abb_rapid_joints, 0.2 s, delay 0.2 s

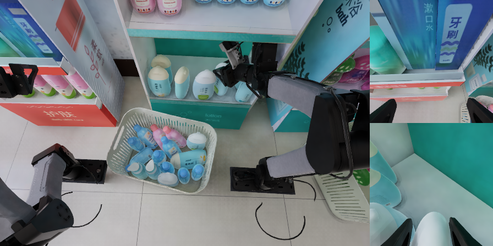R joints 10 85 43 3 -27 -21, 372 -170 320, 59 57 -57, 69 -73 -1, 51. L joints 39 38 66 -66 32 24, 187 362 516, 85 1 -53, 0 -100 -1, 92. Camera -99 -64 905, 39 2 -92, 5 -100 0
T_ROB_R: MoveAbsJ [10.5,85.2,43.0,2.9,-26.6,-20.6], vmax, fine, tool0;
T_ROB_R: g_MoveTo 51.0;
T_ROB_L: MoveAbsJ [38.6,37.6,65.9,-66.2,32.4,23.6], vmax, fine, tool0;
T_ROB_L: g_MoveTo 92.0;

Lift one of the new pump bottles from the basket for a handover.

T_ROB_R: MoveAbsJ [11.0,85.7,43.5,3.8,-25.8,-19.7], vmax, fine, tool0;
T_ROB_R: g_MoveTo 0.0;
T_ROB_L: MoveAbsJ [46.0,32.4,61.4,-78.8,49.6,41.7], vmax, fine, tool0;
